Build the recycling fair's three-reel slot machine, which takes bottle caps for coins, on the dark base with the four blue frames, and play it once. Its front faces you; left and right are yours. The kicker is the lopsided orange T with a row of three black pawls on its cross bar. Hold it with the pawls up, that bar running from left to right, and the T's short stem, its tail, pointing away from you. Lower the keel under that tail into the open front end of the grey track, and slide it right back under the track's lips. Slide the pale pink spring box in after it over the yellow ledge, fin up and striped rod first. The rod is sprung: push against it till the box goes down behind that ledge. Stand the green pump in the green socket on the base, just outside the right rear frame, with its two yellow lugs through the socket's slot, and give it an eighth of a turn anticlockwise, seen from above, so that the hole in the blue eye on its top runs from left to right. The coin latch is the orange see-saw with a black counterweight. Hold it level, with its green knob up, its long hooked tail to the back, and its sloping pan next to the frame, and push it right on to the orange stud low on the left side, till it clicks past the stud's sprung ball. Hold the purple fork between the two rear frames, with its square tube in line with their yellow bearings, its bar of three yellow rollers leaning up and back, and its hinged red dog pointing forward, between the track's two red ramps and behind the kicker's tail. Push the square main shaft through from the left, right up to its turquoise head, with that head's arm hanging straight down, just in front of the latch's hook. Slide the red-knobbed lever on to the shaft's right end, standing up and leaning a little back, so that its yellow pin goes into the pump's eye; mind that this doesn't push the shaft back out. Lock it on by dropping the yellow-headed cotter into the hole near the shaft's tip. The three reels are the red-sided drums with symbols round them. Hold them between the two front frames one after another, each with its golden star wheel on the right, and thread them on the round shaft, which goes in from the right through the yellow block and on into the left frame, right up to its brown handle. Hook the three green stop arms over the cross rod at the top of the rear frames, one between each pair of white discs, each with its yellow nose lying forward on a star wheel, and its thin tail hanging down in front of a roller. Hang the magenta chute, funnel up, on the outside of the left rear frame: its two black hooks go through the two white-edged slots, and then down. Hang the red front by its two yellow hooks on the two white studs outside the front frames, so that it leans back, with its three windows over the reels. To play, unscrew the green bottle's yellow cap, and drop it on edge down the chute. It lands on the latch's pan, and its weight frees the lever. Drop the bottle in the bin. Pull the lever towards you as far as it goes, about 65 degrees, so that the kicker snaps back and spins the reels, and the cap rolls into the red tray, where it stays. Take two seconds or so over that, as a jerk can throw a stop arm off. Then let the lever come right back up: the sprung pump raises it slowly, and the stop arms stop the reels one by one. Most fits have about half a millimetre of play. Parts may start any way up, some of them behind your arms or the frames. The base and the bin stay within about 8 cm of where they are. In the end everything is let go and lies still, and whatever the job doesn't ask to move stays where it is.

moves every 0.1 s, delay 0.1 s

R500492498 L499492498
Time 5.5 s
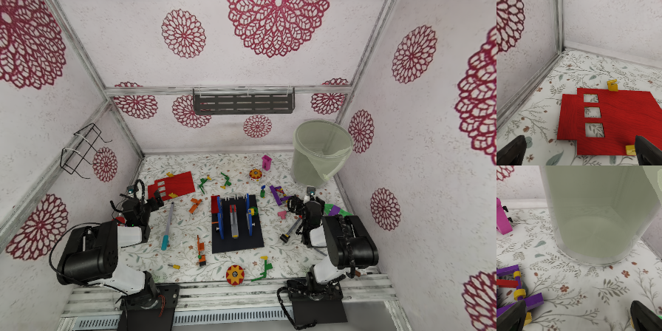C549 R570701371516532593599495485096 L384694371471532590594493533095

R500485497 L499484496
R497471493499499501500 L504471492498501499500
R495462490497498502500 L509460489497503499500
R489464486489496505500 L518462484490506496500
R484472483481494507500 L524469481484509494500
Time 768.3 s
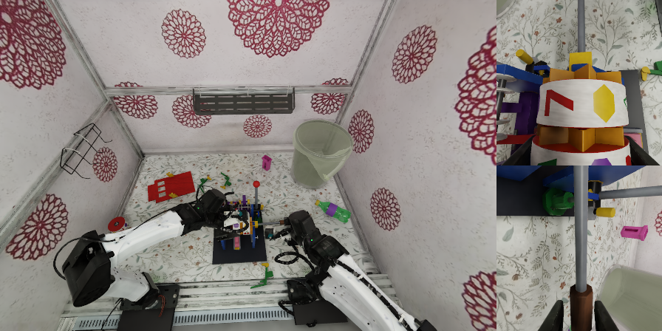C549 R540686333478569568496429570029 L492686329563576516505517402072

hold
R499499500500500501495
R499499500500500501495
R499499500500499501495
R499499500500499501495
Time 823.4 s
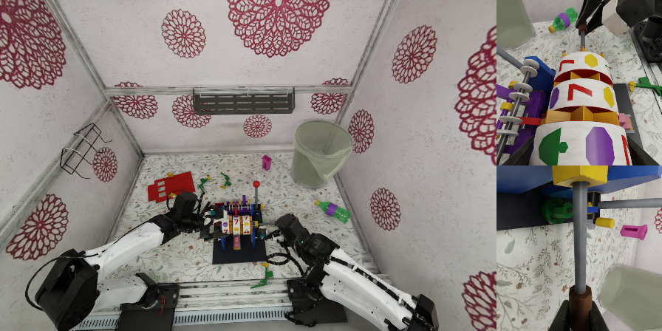C549 R535686332482569570498429570017 L482683328586550513506514401072

L501509500
L502507499503501500490
L502506498503501501490
L501504498
L501503499
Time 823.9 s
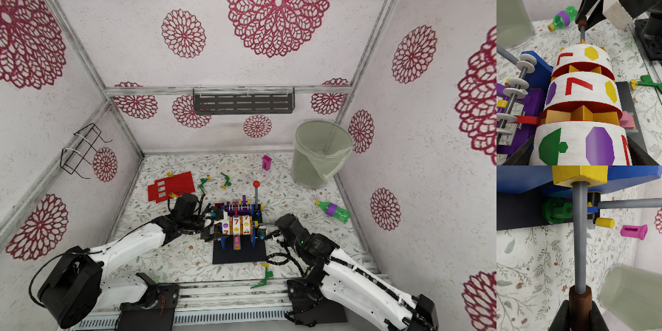C549 R535686332482569570498429570017 L482685329586549513506515401072

L500504499
L501504499
L500504499
L500504499
L500504500
L500502501
hold
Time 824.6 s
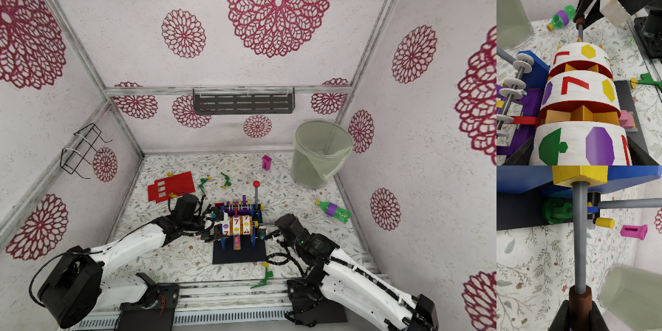C549 R535686332482569570498429570017 L482686328586550513505516402072

hold
hold
hold
hold
R501500501499497501514
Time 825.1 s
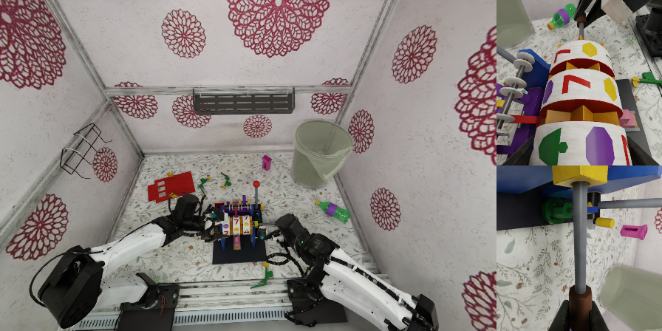C549 R535686332483569570498429570017 L482686328585550514506517402072

R502500502499495502512
R501499502500495502507
R497493503503495503500
R495492502503495502500
R495492502504496502500
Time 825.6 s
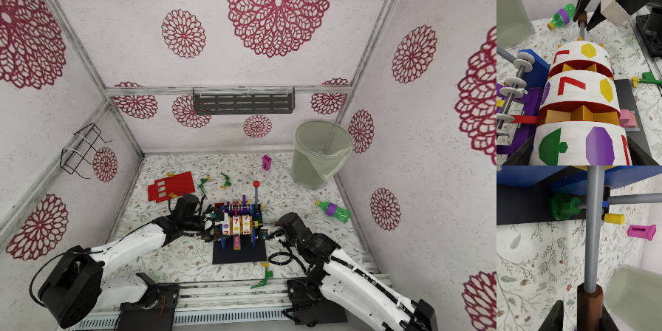C549 R537688332482572567496432573029 L482686328585550514506517402072

R495492502504497502500
R495492502504497503500
R496492503503498503500
R496493503503498502500
R496494503502499502500
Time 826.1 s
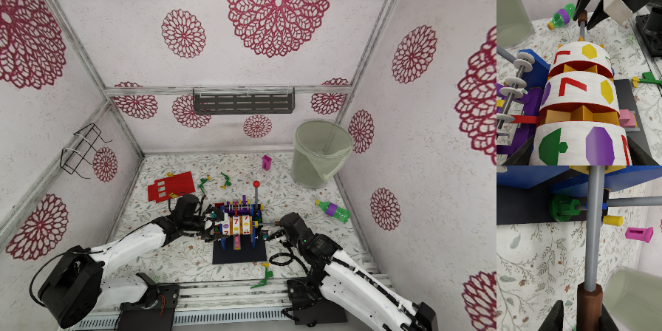C549 R537688332480571567495431572029 L482686328585550514506517402072

R496494503502500502500
R497495503
R498495503
R499495503
R500496503
